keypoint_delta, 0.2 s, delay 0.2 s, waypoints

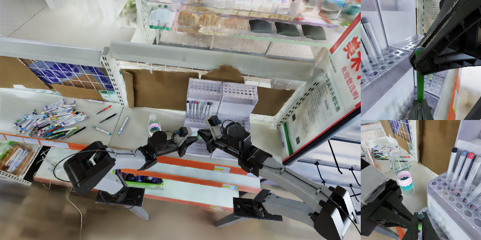R 102 699 388, -72 34 60, 66 9 74, 7. L 83 755 385, 92 12 36, 37 -1 -93, 7. Camera 926, 2 84 54, 100 -2 0

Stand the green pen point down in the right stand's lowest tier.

R500500500504500503495499493 L500500500497502505500501497
